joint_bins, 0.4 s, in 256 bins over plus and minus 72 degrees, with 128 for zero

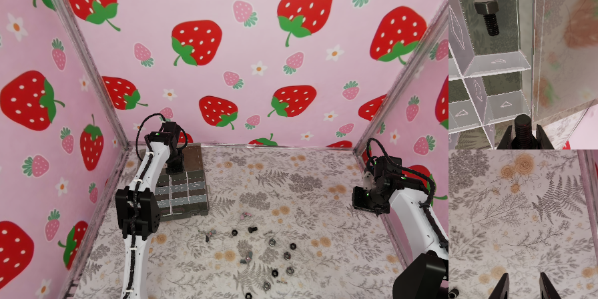R joints -13 94 81 -58 1 0, 357 -394 161, 31 -8 -95, -25 -97 0, 32. L joints -4 141 138 -73 2 -103, 529 258 104, 25 -6 -97, 96 16 24, 24. Camera -55 53 890, 67 2 -75, 3 -100 0

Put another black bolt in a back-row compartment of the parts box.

128 128 128 128 128 128 84 128 141 136 124 128 128 0
